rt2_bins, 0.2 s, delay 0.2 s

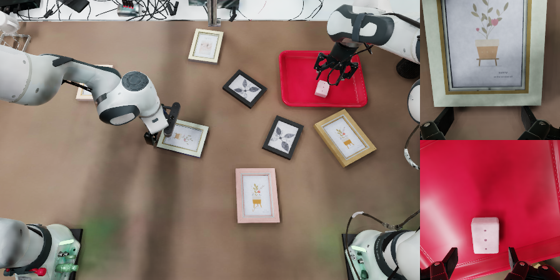R 620 -445 67, -27 9 -96, -34 -94 0, 71. L 422 210 7, 0 0 -100, -97 23 1, 89. Camera 10 -22 973, 36 3 -93, 2 -100 -3

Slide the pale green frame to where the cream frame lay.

0 128 128 128 128 128 128 48 116 105 128 128 128 156 0
